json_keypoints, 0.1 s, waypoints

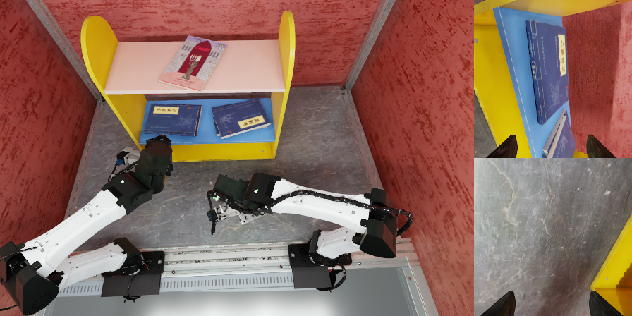R 141 -63 154, 31 10 -95, 89 32 32, 62. L 309 177 241, 89 6 -44, 45 -12 89, 59. Camera -125 -50 919, 49 0 -87, -4 -100 -2
{"right": {"points": [104.3, -75.9, 267.5, 104.5, -76.3, 140.7, 177.2, -50.3, 167.0]}, "left": {"points": [201.6, 169.9, 294.4, 326.5, 172.2, 276.0, 291.4, 181.9, 206.5]}}

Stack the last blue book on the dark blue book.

{"right": {"points": [104.2, -75.8, 267.3, 104.9, -75.9, 140.6, 177.2, -49.8, 167.1]}, "left": {"points": [197.3, 172.2, 284.0, 321.5, 174.6, 260.8, 283.4, 188.0, 192.8]}}
